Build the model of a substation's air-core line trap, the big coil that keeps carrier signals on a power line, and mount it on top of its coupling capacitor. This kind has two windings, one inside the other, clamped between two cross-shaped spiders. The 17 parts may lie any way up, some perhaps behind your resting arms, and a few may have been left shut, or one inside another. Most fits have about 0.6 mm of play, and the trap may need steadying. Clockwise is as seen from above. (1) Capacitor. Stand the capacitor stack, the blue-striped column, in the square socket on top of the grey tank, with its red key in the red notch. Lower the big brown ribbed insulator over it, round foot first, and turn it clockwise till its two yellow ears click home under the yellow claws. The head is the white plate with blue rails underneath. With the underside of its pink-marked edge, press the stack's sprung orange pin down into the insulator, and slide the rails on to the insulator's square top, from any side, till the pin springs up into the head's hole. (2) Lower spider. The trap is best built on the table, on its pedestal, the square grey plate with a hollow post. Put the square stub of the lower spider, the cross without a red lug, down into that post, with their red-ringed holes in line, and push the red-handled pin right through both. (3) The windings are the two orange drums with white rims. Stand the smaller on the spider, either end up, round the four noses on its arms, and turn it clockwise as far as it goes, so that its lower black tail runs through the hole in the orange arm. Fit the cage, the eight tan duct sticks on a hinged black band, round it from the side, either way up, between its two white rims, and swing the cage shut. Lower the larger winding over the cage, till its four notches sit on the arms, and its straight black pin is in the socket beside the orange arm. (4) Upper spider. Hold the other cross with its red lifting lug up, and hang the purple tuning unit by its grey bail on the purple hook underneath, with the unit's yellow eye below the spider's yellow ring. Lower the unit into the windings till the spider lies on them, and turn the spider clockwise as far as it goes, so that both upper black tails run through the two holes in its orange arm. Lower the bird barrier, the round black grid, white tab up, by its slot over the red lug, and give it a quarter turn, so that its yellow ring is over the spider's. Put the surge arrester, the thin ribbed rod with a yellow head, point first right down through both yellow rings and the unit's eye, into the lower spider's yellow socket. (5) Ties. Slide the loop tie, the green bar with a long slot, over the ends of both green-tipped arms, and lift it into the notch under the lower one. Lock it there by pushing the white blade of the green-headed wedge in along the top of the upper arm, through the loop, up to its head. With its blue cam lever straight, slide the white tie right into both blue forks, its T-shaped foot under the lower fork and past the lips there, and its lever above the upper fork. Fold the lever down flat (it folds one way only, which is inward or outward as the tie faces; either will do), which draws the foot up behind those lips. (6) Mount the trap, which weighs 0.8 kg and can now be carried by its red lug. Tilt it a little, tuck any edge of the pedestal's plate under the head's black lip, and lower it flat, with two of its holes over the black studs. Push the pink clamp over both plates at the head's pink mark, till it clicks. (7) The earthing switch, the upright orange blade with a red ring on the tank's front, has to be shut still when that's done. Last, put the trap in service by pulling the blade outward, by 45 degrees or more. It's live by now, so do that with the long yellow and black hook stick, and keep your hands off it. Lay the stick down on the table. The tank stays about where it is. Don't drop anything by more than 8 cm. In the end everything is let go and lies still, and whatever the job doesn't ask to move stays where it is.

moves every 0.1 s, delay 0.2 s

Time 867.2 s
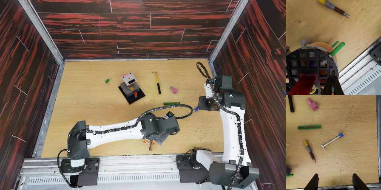C559 R581681343501593537600500497051 L523699311521595523575500434006

L499505500
L499505500
L499505500
L499505500
L498505500
L498505500
L499505500
L499505500
L498505500
L498505500
L499505500
L498505500
L498505500
L499505500
L499505500
L498505500
L498505500
L498505500
L499505500
L498505500
L499504500500497501494
L500503501500496501494
L500502502500493500494
L501501503500490500494
L502501503500488500494
L502500503500487500494
L503501505500486501494
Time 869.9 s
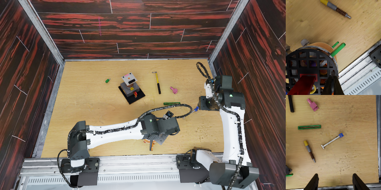C559 R581681343501593537600500497051 L523698312520595524578499438006

L503502506500485501494
L503502506500485501494
L503501506500484501494
L503501507500484501494
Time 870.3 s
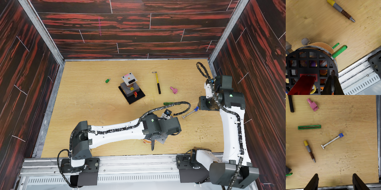C559 R581681343501593537600500497051 L523698313518595526586498448006

L503501509500483501494
L503501509500483500494
L503501509500483500494
L503501509500483500494
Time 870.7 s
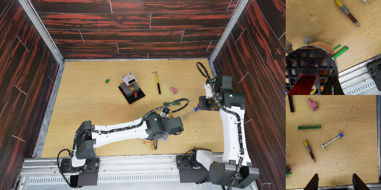C559 R581681343501593537600500497051 L523698314513595528592499461006

L503501509500483500494
L503501509500483500494
L502501509500483500494
L502501509500483500494
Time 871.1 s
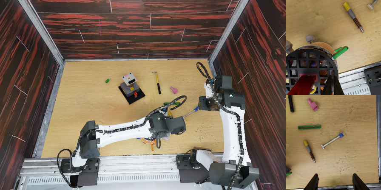C559 R581681343501593537600500497051 L524698315509595529597499475006

L501501510500483499494
L501501510500483499494
L501501510500482500494
L501501510500483500494
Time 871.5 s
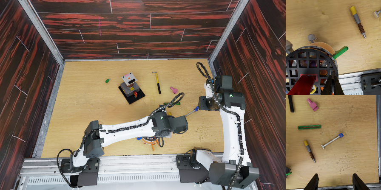C559 R581681343501593537600500497051 L524698316505595530599498489006

L500502510500483500494
L499502510500483500494
L499502509500483500494
L499502509500483501494
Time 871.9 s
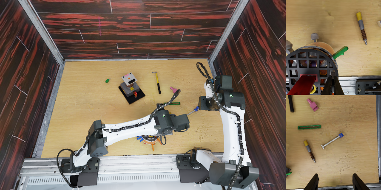C559 R581681343501593537600500497051 L524698318501596529600497504006

L499502509500484501494
L499502509500485501494
L498502508500486501494
L498502507500488501494
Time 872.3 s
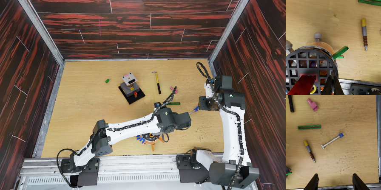C559 R581681343501593537600500497051 L524698320497596529598497519006

L498502506500490501494
L498503506500493501494
L499503505501496501494
L500503505
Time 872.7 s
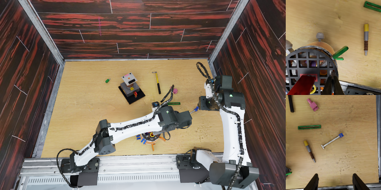C559 R581681343501593537600500497051 L524698321495596528596497529006

L500503504
L500503504
L499503504
L499503505
L499503505
L499503505
L499503504
L499503504
L499503505
L499503505
L499503505
L500503504
L499503504
L499503504
L499503505
L499503505
L499503505
L500503504
L499503504
L500503504
L500503504
L500503504
L497504503500499503494
L495504502500499504494
L494504501500499504494
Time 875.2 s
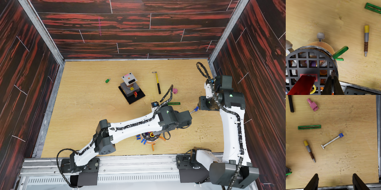C559 R581681343501593537600500497051 L523698321494596528595497531006

L495504502500499504514
L495504502500500504514
L496504502500500504511
L497504502
L498504502
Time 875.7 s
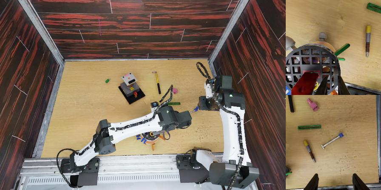C559 R581681343501593537600500497051 L522698320493596528595498531019

L499504503
L499502501
L500499499
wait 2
L498505500499500504500
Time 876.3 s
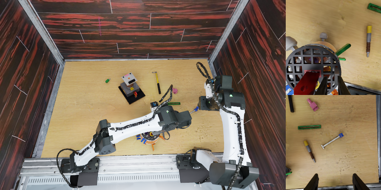C559 R581681343501593537600500497051 L522697320493596528595498532019

L499506500499500504500
L500505500
L499503500
L499502500
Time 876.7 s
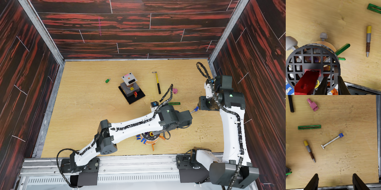C559 R581681343501593537600500497051 L522697320492596527595499532019

L499502500
L498503500
L497502500
L497502500
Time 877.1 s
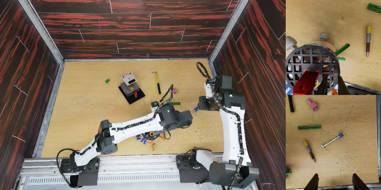C559 R581681343501593537600500497051 L523697320492596527595499532019

L497501500
L497501500
L497501500
L497501500
L497501499
L497501499
L497501500
L497501500
L497501500
L497501500
L497500500
L497500499
L497500499
L497500499
L500494498500501499500
L503487496501501496500
L503488496501501497500
L501490496
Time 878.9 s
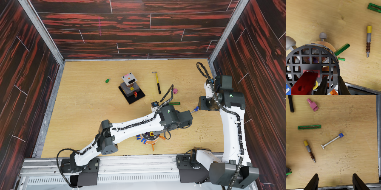C559 R581681343501593537600500497051 L523697321492596528595499532019

L499493497
L497495498
L497495499
L497495499
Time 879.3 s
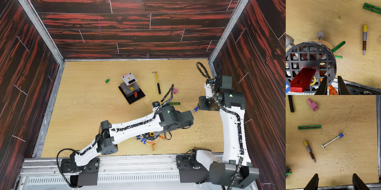C559 R581681343501593537600500497051 L524696320494596528595496531019

L497496499
L497496499
L497495499
L497496499
L497495499
L497495499
L497496499
L497496499
L497495499
L497496499
L497495499
L497496499
L497495499
L497496499
L497496499
L497495499
L497495499
L497496499
L497496499
R495497500499496499495 L496487501501500496500
R490493500499492499495 L496478503502500493500
R483491500498485499500 L491468511503500490500
R478491499497479498500 L489458519504501485500
R476495498496477498500 L483458528505501485500
R476498496495477498500 L481462535505502486500
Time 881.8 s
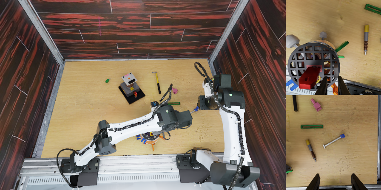C559 R578679343499593537600499504047 L521693320495596528595496531019

R480499496496480499500 L486470532504503488500
R481498496497481499500 L486478530504504490500
R482498496497481499500 L483481528503505491500
R480498496497481499500 L479480529503505492500
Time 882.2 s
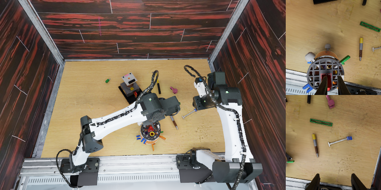C559 R572678343494594534597497524047 L512683329501595531594489533019

R485499496497485500500 L487479524504505491500
R485500495497485500500 L486480523504506491500
R484499495497484500500 L482484522504506492500
R481499495497482500500 L476484525504506493500
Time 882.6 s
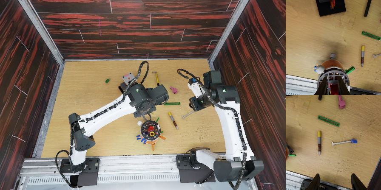C559 R568678342491595531592496539047 L503680337502595532594488532019

R484499496498485500500 L483484522504505492500
R485500495497485500500 L483484521505506493500
R484500494497484500500 L480486520505506493500
R481500493497482500500 L473487522505506494500
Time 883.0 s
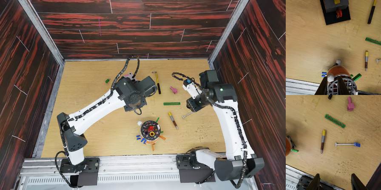C559 R564678342488595529586496551047 L493678342502595532594488531019

R485500494497486500500 L480487520505505493500
R485499493497486500500 L480486518506506494500
R484499493497485500500 L478489517506507494500
R482500492497482500500 L471491518506507495500
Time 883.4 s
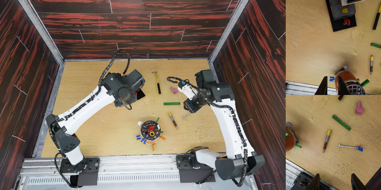C559 R560678341485595526578495562047 L482677347502595531595489530019

R485500493497485501500 L478489517506505494500
R486500492497485501500 L479488515507506494500
R484500491497484501500 L478491514507507495500
R481500490497482500500 L469493514507507496500
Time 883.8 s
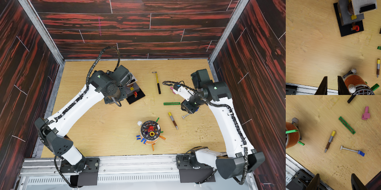C559 R556678340483596523569495572047 L471677350501595531595490528019

R485500491497485500500 L477491514508506496500
R486500491497485501500 L478491512508507496500
R486501490497485501500 L476493511508507496500
R483501489497482501500 L468496511507507497500
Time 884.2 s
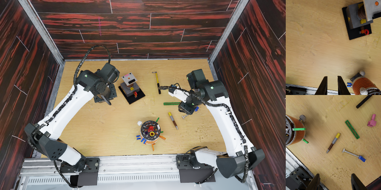C559 R552678339481596520558495581047 L459677351500595531596491526019

R485501490497485501500 L476494511508506497500
R486501490496485500500 L478494509509507497500
R485500489496484500500 L476496507509508498500
R483500487496482500500 L467498506509507498500
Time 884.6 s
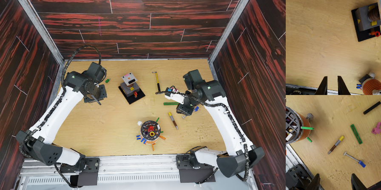C559 R548679337478596516546495588047 L448677350499595530597493525019

R487501488497486501500 L476495508509506498500
R487501487497485501500 L478496506510508498500
R487501487496484501500 L476498504509509499500
R484502485496482500500 L467501500509508500500
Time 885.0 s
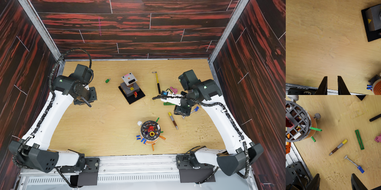C559 R544679335477596513534495594047 L437679348498595530597495523019

R487502487496486500500 L476497504510507500500
R487502486496485501500 L478497502510508500500
R487502485496484501500 L476499501510509501500
R485502484496481501500 L468502497509508501500
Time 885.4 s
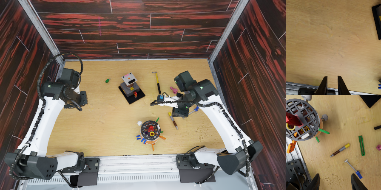C559 R541679333476597509520496598047 L426680344497596529598497521019

R481504481495478500500 L467501493510508503500
R481504479495476500500 L472500493510510503500
R485503482496481501500 L482498499510510503500
R486503481496480501500 L488494504510509502500
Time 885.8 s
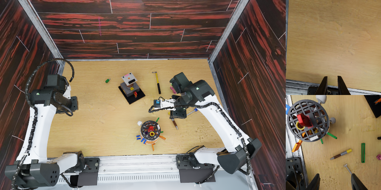C559 R536680330475597504503496600047 L415683337495596529598499519019

R485505480496480501500 L492492506509508502500
R487505481495482500500 L494492507508506501500
R489508483495485500500 L497493508508505501500
R492511485495488500500 L500493510508504500500
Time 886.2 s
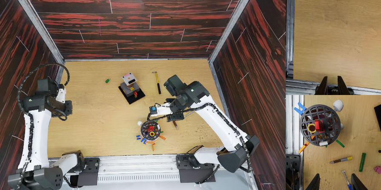C559 R532681326474597500484496599047 L410683334495595530599501515019

R492512485495489500500 L500493512509503500500
R493511487495491500500 L500493512509503500500
R494510490496494500500 L500493512509502500500
R495511491496496500500 L500493512509502500500
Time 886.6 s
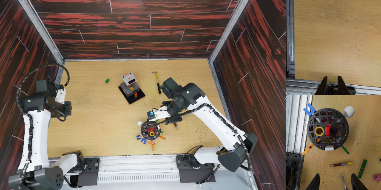C559 R529683324475597496474497597047 L410683333495595530599501513019

R496513492496497500500 L500493512509502500500
R497513493496497500500 L500493512509502500500
R497509493496498500500 L500493512509502500500
R498506493497498500500 L500493512509502500500
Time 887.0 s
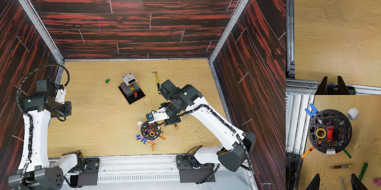C559 R528685323475597495471498596047 L410683333495595530599501513019

R498504493497498500500 L500493512509502500500
R499504492496498500500 L499493512509502500500
R500504492496498500500 L499496512507501500500
R500504492496498500500 L499498510505501500500
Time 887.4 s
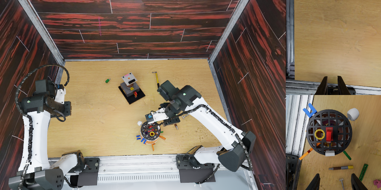C559 R528686323475597495471497596047 L410682334496595532599500512019

R500503492496498500500 L499499508503501500500
R500503492496498500500 L499500507
R500503492496498500500 L499500507
R500503492496498500500 L499500506
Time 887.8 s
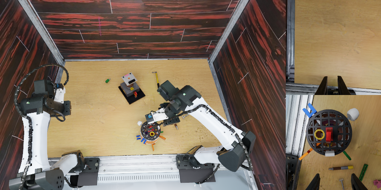C559 R528687323475597495471497596047 L410681335496594535599500511019

R500503492496498500500 L499500506
R500503492496498500500 L499500507
R500503492496498500500 L499500506
R501502493497499499500 L499500506
R501501495 L499500506
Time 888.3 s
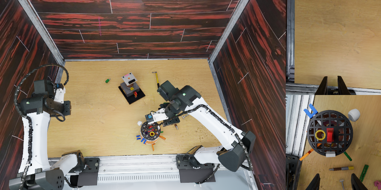C559 R527687323474597494470498595047 L410681335496594535599500511019

R501501496 L499500507
R501501497 L499500507
R501501497 L499500506
R501501497 L499500505
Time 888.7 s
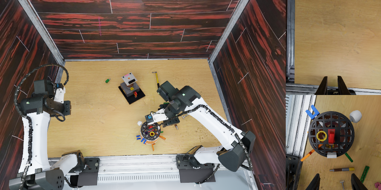C559 R527687322474596493470498595047 L410681335496593536599500511019

R501501497 L499501505
R501501498 L499501505
R501501498 L499501504
L499501504
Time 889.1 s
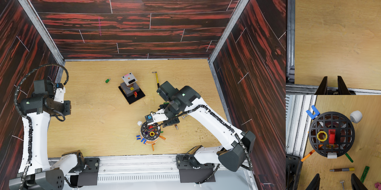C559 R527687322474596493469499595047 L410681335496593536599500511019

L499501504
L499500504
L499500504
L499500504
L499500504
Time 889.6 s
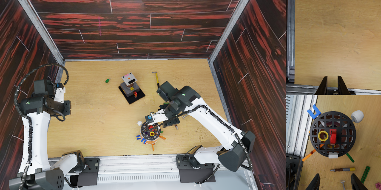C559 R527687322475597492469499595047 L410681335496593536599500511019

L499500503
R499503500 L499500503
R499506499 L499500503
R498508499 L499500503
R497508500 L500500503
R495507502 L500501503
R494507502502500501500 L500501502
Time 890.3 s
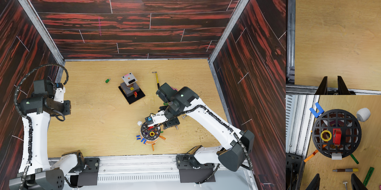C559 R528689320477597490469502595047 L410681336496593537599500511019

R494506503 L500501502
R495506503503500501500
R495507504503500501500
R496507504503500501500
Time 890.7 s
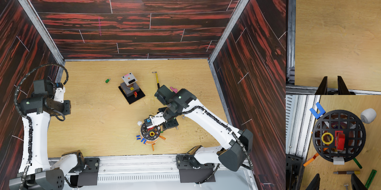C559 R527692319477597489468503595047 L410681336496593537599500511019

R496507505503501501500
R496507506503501501500
R496506505503501501500
R496506505503501501500
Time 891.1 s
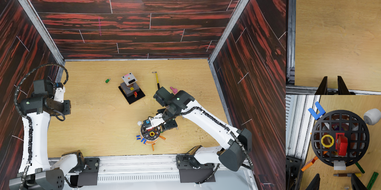C559 R526695319478597489468504595047 L410681336496593537599500511019

R496507505503501501500
R496508505503501501500
R496507505503500501500
R495506506504500501500
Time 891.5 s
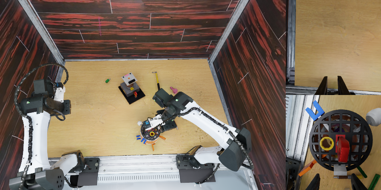C559 R525697318478597489468504595047 L410681336496593537599500511019

R496505506504500501500
R497504506503501501500
R498502506503501501500
R498500506503501501500
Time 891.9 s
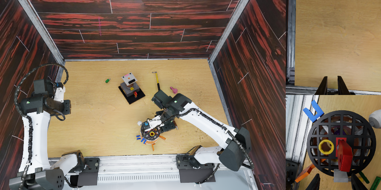C559 R525699318477597489468503595047 L410681336496593537599500511019

R499500506503501501500
R499500505
R499500505
R499500505
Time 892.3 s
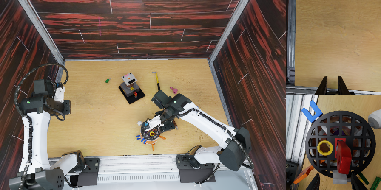C559 R524700318477597489468503595047 L410681336496593537599500511019

R499500505
R499500505
R499499505
R499499505
R499499505
R499499505
R499499505
R500499504
R500500504
R501500503
R501500502
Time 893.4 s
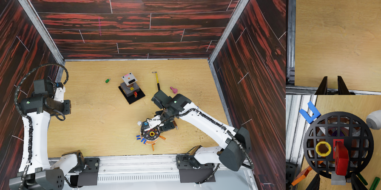C559 R524700319476597490468502595047 L410681336496593537599500511019

R502500502
R502500502
R502500502
R502500502
R502500502
R502500501
hold
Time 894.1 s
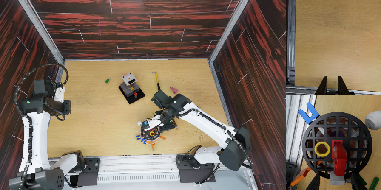C559 R524700319476597491468501595047 L410681336496593537599500511019

R501499500501500499460
R500499501501500500460
R500498501501500500474
R500498500500500500482
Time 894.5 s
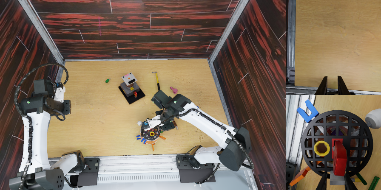C559 R524700319477597491468501595023 L410681336496593537599500511019

R500498500500500500482
R500498500500500500482
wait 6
R499498501
R499499501
hold
hold
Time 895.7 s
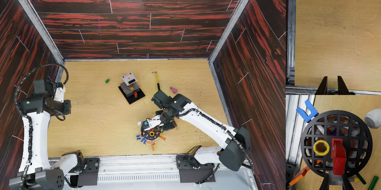C559 R524700319477597491468501595020 L410681336496593537599500511019

R500500501500496501490
R500501501499492501490
R499501501499492501514
R499501500499493501500
R499501499499496501500
R499501499498497501490
